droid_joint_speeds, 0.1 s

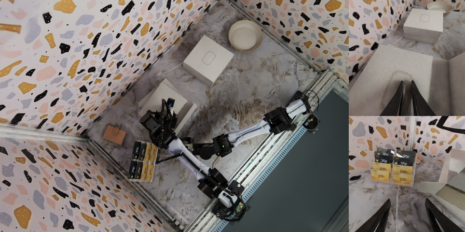R joints 63 145 110 12 24 9, 368 270 92, 75 57 -35, 61 -79 3, 69. L joints -5 127 111 -45 43 53, 508 137 147, 28 -72 -64, -94 -34 -3, 16. Camera 367 282 1164, 10 -13 -99, -79 -62 0

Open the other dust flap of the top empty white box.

[0.12, -0.21, -0.28, -0.11, 0.73, 0.37, 0.26, 0.00, 0.00, 0.01, -0.01, 0.00, 0.00, 0.83]
